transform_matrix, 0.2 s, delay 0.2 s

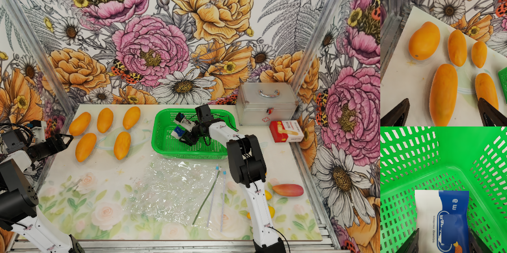R 536 -38 33, 35 59 -72, 87 -49 3, 61. L 438 470 122, 80 -27 -53, 2 -87 49, 89. Camera -136 -47 878, 65 -2 -76, -1 -100 1
right matrix: 0.335 0.874 0.352 0.536 0.642 -0.485 0.593 -0.038 0.690 0.028 -0.724 0.033; gripper: 0.061
left matrix: 0.594 0.023 0.804 0.438 0.405 -0.872 -0.274 0.470 0.695 0.489 -0.528 0.122; gripper: 0.089

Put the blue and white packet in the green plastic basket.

right matrix: 0.332 0.885 0.327 0.531 0.632 -0.466 0.619 -0.034 0.700 0.001 -0.714 0.023; gripper: 0.058
left matrix: 0.594 0.023 0.804 0.438 0.406 -0.871 -0.275 0.470 0.695 0.490 -0.527 0.122; gripper: 0.088
